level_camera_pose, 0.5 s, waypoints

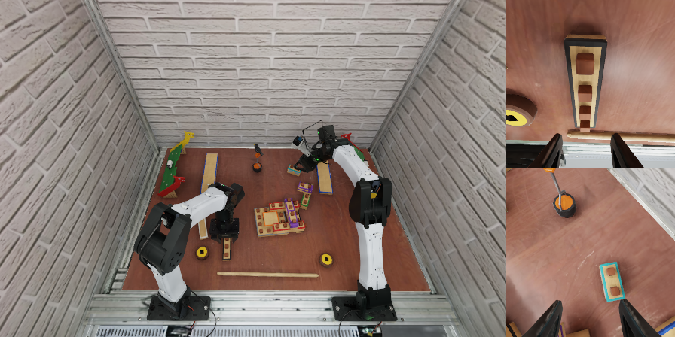R 211 781 668, -53 78 34, 57 3 82, 57. L -96 839 333, 0 97 -24, 100 1 4, 44. Camera 903, 0 78 63, 100 0 0
R553695417447578534557503582057 L476710333500597476600501504044

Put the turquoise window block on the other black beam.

R558707425436571529542501591058 L476710333501597475600500505044
